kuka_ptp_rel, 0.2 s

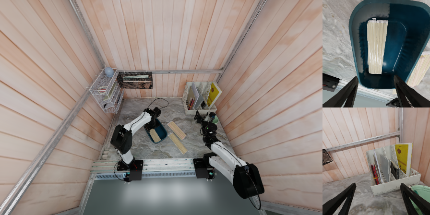R joints 10 52 17 38 16 12, 334 -295 251, 99 -11 5, -10 -97 -22, 91. L joints -34 99 80 -70 0 -67, 262 129 113, 0 -1 -100, 55 -84 1, 71. Camera -108 67 886, 62 -2 -78, -3 -100 1

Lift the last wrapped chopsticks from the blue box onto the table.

L: PTP_REL {A1 0.08, A2 0.73, A3 -2.79, A4 3.96, A5 -0.15, A6 1.20}
L: GRIP(72.3)
